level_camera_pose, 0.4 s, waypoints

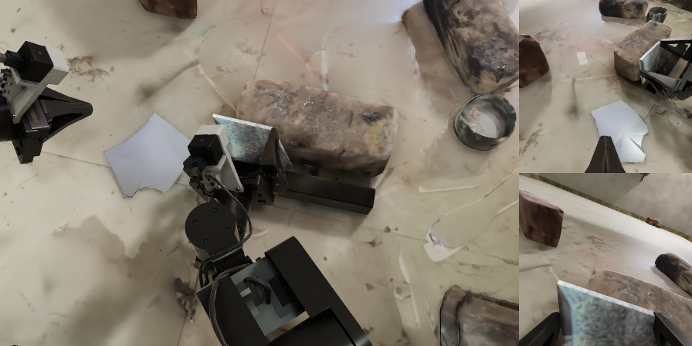R -22 663 313, 17 7 98, 93 -33 -14, 83. L -234 605 326, 77 51 39, 46 -1 -89, 0. Camera 755, 0 93 36, 100 0 0
R495666328517507598593467486083 L442651332577551539546499411000

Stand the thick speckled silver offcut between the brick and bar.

R496670328518510598593465487042
